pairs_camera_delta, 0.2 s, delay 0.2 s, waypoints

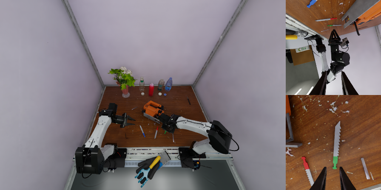R 211 301 844, 3 49 87, 88 40 -26, 24. L -69 205 715, 89 27 37, 10 -90 43, 26. Camera 895, 1 -63 -78

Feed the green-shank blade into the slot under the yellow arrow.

R: position x=+1 y=+4 z=-4 rotation rx=-0.5 ry=+2.8 rz=+0.1 grip=-1 | L: position x=+0 y=+0 z=+0 rotation rx=+0.0 ry=+0.0 rz=+0.0 grip=+1
